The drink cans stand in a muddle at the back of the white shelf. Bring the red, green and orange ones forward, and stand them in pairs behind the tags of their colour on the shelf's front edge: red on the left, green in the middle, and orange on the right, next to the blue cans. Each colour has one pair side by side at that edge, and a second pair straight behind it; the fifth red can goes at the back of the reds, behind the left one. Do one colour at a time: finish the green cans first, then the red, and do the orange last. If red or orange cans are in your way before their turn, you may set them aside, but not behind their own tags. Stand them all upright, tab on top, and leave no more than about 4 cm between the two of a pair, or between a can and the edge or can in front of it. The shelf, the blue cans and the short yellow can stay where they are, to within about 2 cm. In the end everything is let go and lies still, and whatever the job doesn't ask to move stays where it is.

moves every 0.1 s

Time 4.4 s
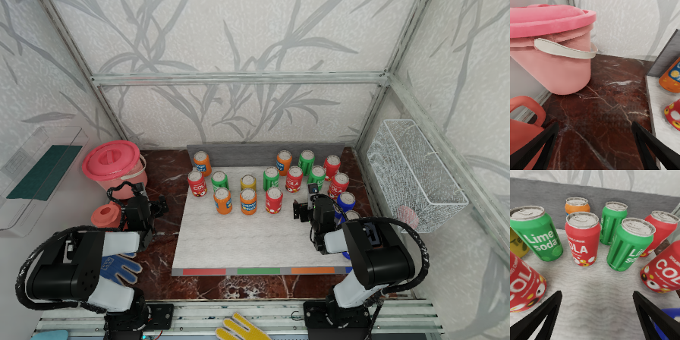C551 R551705380494541591599490511095 L396698375467540586593500536095

R500483502502500500500
R500466503504500501500
R500458507502500501500
R501457513500501501500
R502473516492501500500
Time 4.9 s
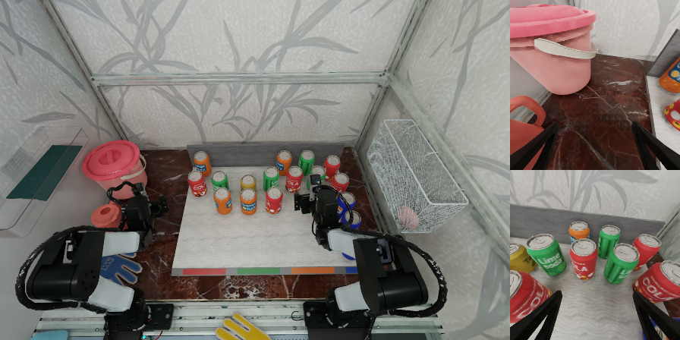C551 R551691383494536593599490511095 L396698375467540586593500536095

R503489516485501499500
R505491518482502500489
R506487521483502500489
R506490524482503501493
R505494524480503501500
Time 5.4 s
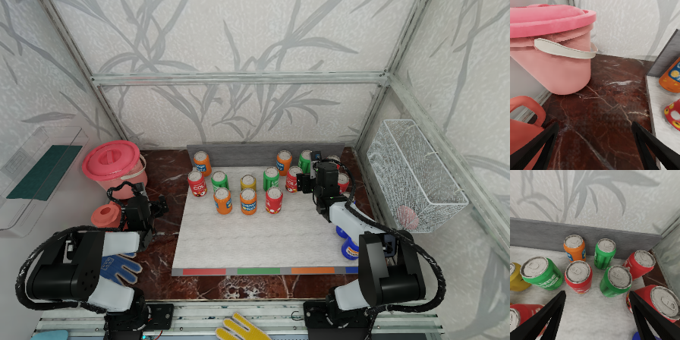C551 R552681393496546589599490510085 L396698375467540586593500536095

R506500525479503502500
R506504526479503502500
R507507525480503502500
R506508523481502502500
R505507521482502502500
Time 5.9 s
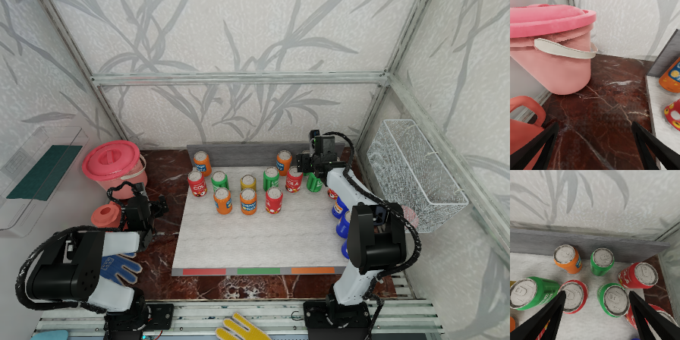C551 R554678408498562578599493508085 L396698375467540586593500536095

R505505520483502502500
R505504519484502502500
R505505517484502502500
R505507514484502502500
R505507513484502502500
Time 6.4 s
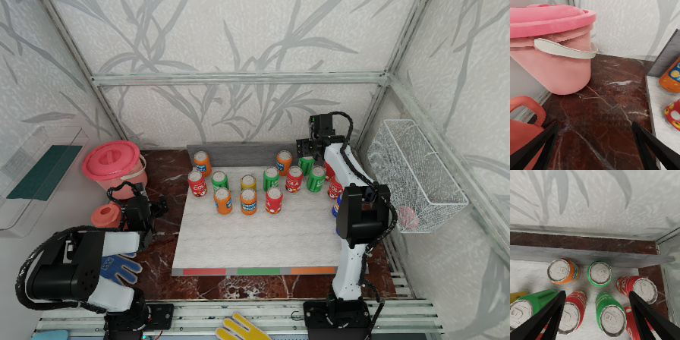C551 R555676421499573568600495507085 L396698375467540586593500536095

R505509510485502502500
R505510508486502503500
R504515505486502503500
R504518504487502502500
R503519501488501502500
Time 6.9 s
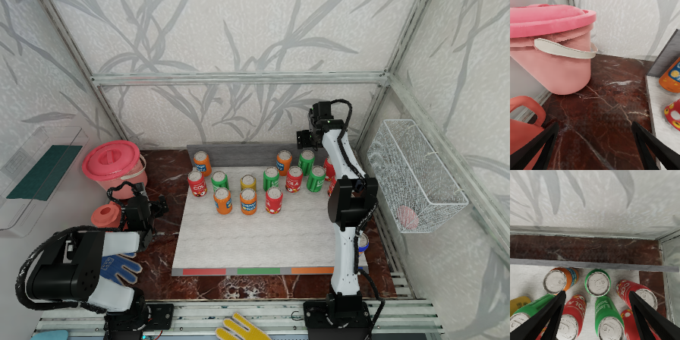C551 R556676428500579561600496506085 L396698375467540586593500536095

R503520497490501502500
R503519494492501502500
R503517495494501501500
R502516498496501501500
R502519498496501501500
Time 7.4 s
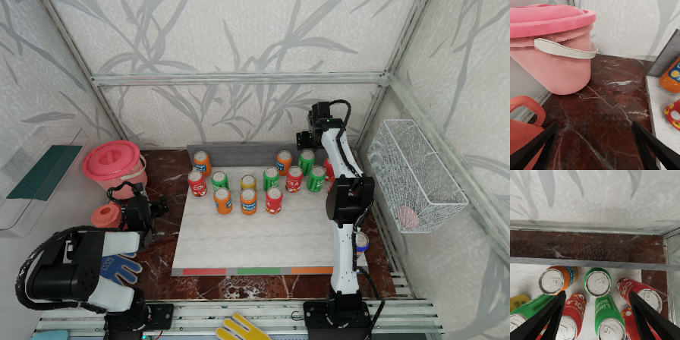C551 R556679428499582557600497506085 L396698375467540586593500536095

R502521499496501501500
R502517499497501501500
R502511501
R502509501
R502507501
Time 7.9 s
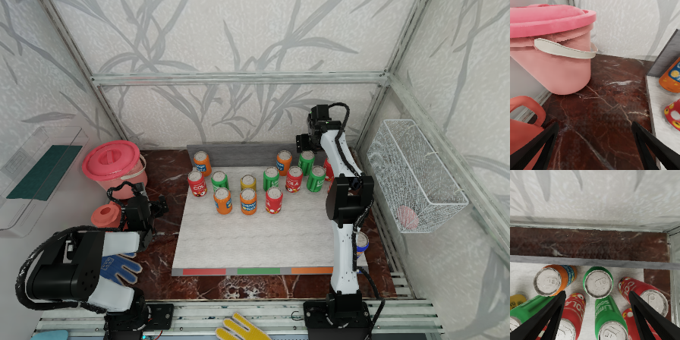C551 R556683427499583555600497505085 L396698375467540586593500536095

R502508500
R502508500
R502508500
R501507500
R501506499
R500504499
hold
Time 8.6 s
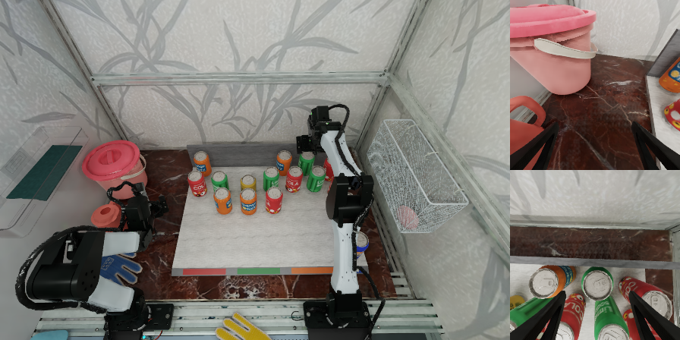C551 R557685427499584554600498505085 L396698375467540586593500536095

hold
hold
R501507506499500500500 L501487501502500500500
R502515512497501500500 L501474501504500500500
R503528511496501500500 L507466503504503500500
R502537504494501500500 L513461506504505500500
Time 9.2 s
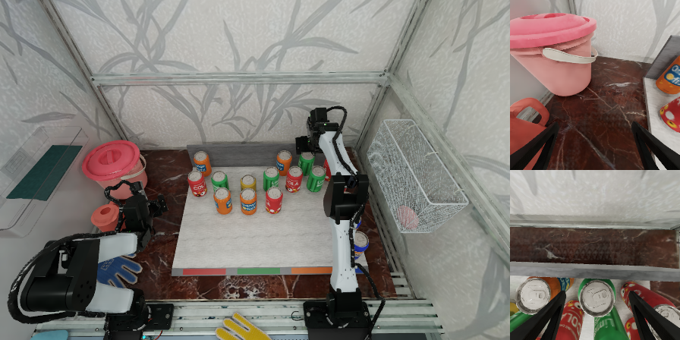C551 R557691430499586551600498504085 L397693374468538587594500535095

R502535500495500500500 L523472509500508500500
R500529505497500500500 L530487509496511500500
R500523508 L534495509495513500500
R500519507 L534496509496513500500
R500509505501500500465 L534491510498514500500
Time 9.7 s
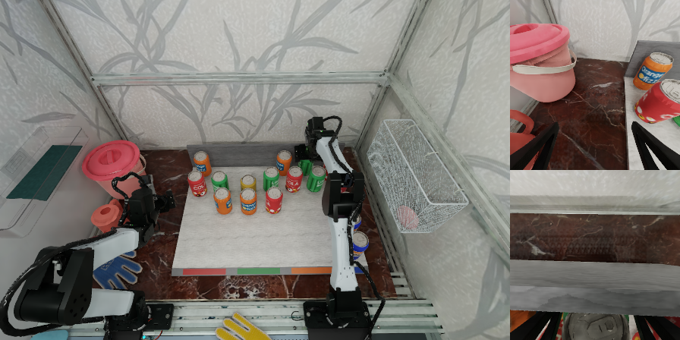C551 R557703430499589546600499504076 L408689377480542589597500522095

R500502504501500500465 L535488512499514500500
R500494504502500500482 L536487512499514500482
R501489504503500499485 L536487512499514501482
R501474503505500499485 L532489510499513501490
R501460502507500499485 L527490509499511501500
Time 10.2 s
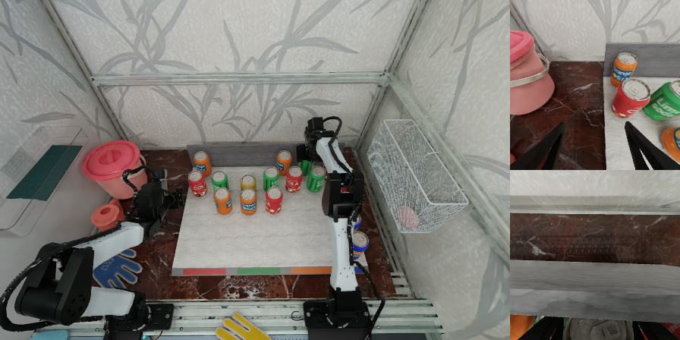C551 R557703430499588547600499504065 L420687380495544590600499506077

R500445501510500499490 L525491509499510501500
R500443501510500499490 L519491508500508501500
R500429498513500499490 L519490508500508500500
R500429501514500499490 L513491506501506500500
R500416501518500499490 L517490507501507500500
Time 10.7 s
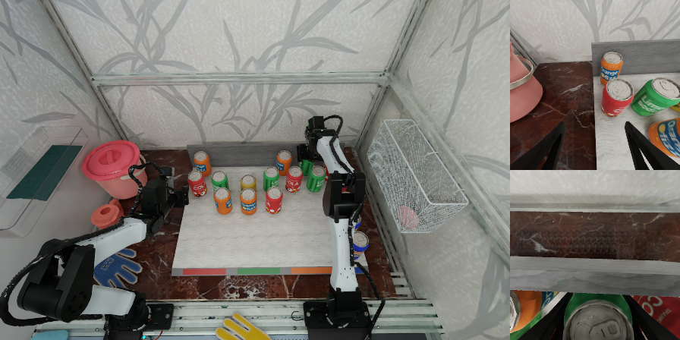C551 R557700428499589546600499504065 L426686381502546589600499498077

R500423503517500499490 L513490507501505501500
R500419501518500500490 L517489508501507501500
R500427502517500500490 L514489508502506501500
R500422499518500499490 L519489508501507500500
R500415497519500500490 L523488509501509500500
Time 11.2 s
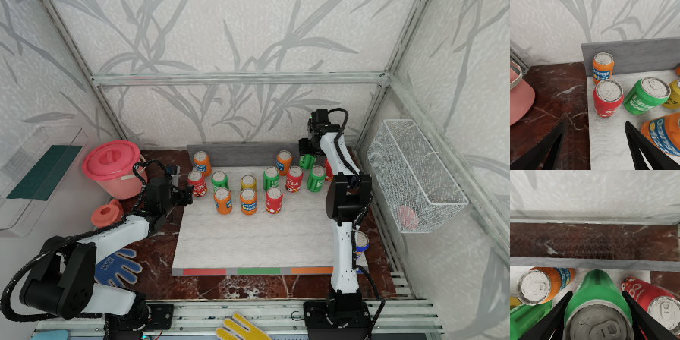C551 R557689427498585552600499504065 L431685382508547588600500492077

R500422499518500500490 L519488508501507500500
R500420499519500500490 L519488508502507500500
R500417497519500500490 L520490507501508501500
R500426498517500500490 L517491507501507501500
R500419496519500500490 L519489508501508500500
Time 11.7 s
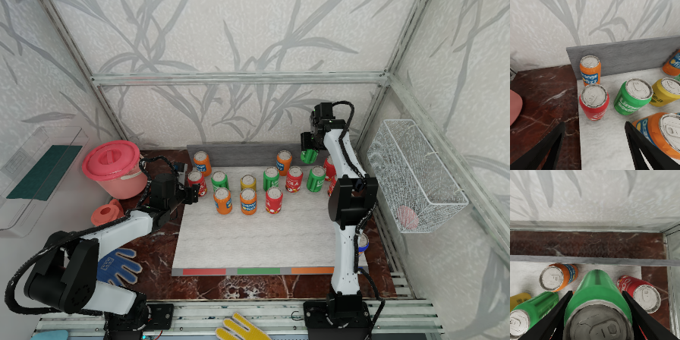C551 R557678426498582557600499504065 L437684384514547587599499484077

R500425498518500500490 L514489506502506500500
R500429500518500500490 L511490506502505500500
R500420498519500500490 L514490506502506500500
R500425499518500500490 L512490506502505500500
R500427500518500500490 L510490506502504500500
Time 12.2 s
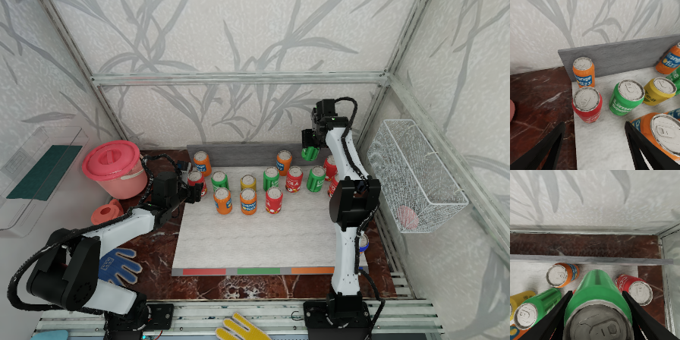C551 R557673425498581559600499504065 L440684385519548586598499479077

R495423490517498500490 L518489507501507501500
R495427490516498500490 L517489507501506501500
R495429492516499500490 L515490507502505500500
R493424486517497500490 L519490507502507500500
R493429489516498500490 L515492506501506500500
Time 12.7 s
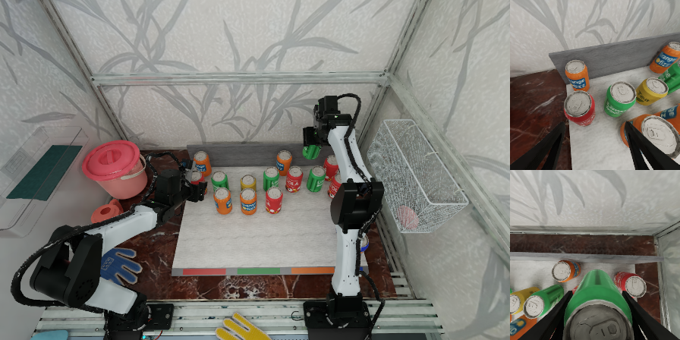C551 R557668422498580560600499504065 L444683386523549584597499474077

R486437478512495499490 L524490509501510500500
R480447469507493499490 L530488509501512500500
R473456460502491499490 L537487511501514501500
R470463455499490498490 L540488510501515501500
R471466453499490498490 L539490509500516501500
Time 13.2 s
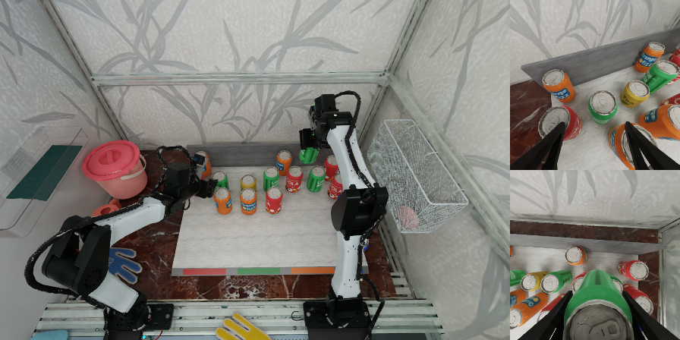C551 R552663412496583555600499509065 L454681389532549581593499463077

R474467452499490498490 L538491509500516501500
R477466452502490499490 L538491508500516501500
R479464452505490499490 L539491508500516501500
R479466452507491500490 L540491507500516501500
R478468454509491500490 L539491507500516501500
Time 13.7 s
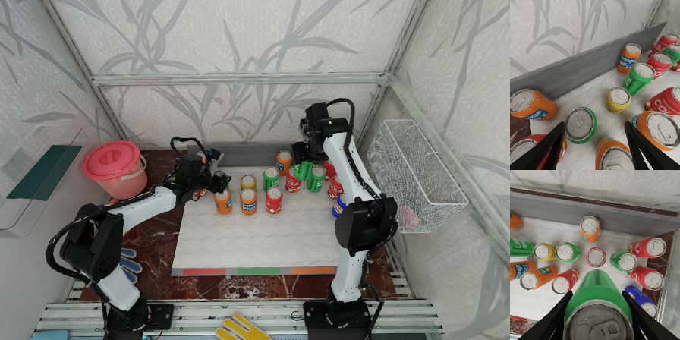C551 R543664391492590543598500519065 L468679393547551572584499446077

R477471458510491501490 L539492506500516501500
R477473461510491501490 L539492506500516501500
R478473464511492501490 L539493506499516501500
R478474465511492502490 L539493505499516501500
R479475464511493502490 L538493504499517501500
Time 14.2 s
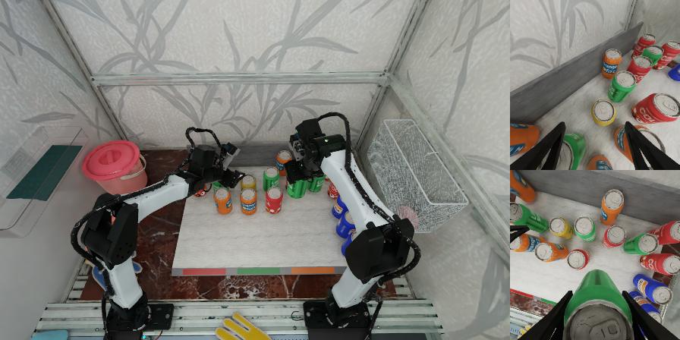C551 R534665373488591540595500530065 L482678397558552562574499432077

R480475464510494502490 L538494504499517501500
R481477464510494503490 L538495503499517502500
R481478464510494503490 L538495503499517502500
R483485465510495503490 L538496502499517502500
R483490467510496503490 L537496501499516502500
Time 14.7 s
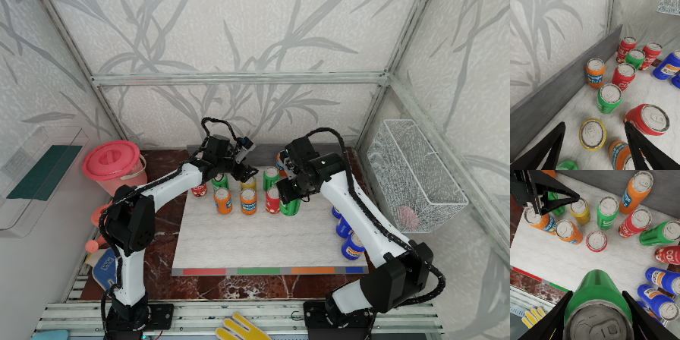C551 R527666356483591538592501540065 L496675401567554551561499420077

R484499472510496503490 L534498500499516502500
R484503476510497503490 L533498499498515502500
R484506480510497504490 L530499499498515501500
R483506482510498504490 L529499499498514501500
R483505483510498505490 L527502498498514501500
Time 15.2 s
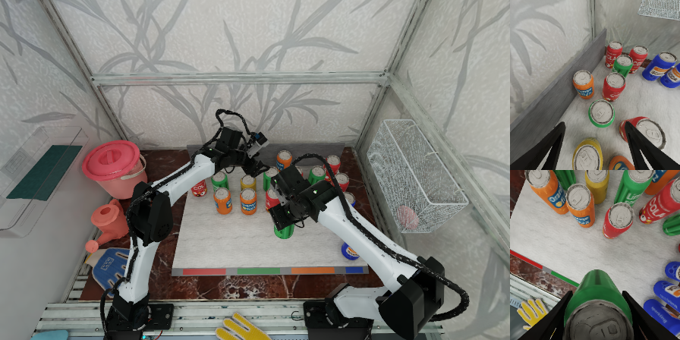C551 R521678342482592535589500546065 L508674404574554540548500412077

R483505483510498505490 L526503497499513501500
R487496492511499505490 L519504495499510501500
R488495494510500505490 L516510494498509501500
R489493497510500505490 L514513495498508501500
R489496495510499505490 L514513498499508500500
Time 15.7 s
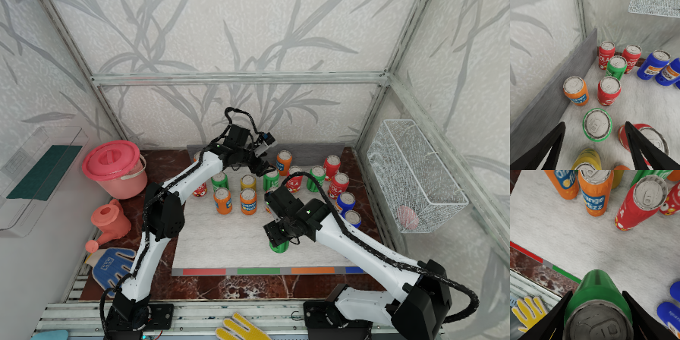C551 R518685334481592534587500550065 L514675404576556534541500409077

R491493497509500505490 L511511497499507500500
R492491500509500505490 L509509496499505500500
R492489503509501505490 L507504496500504500500
R492489503508500504490 L507502497501504499500
R492489502508500504490 L506503498501504499500
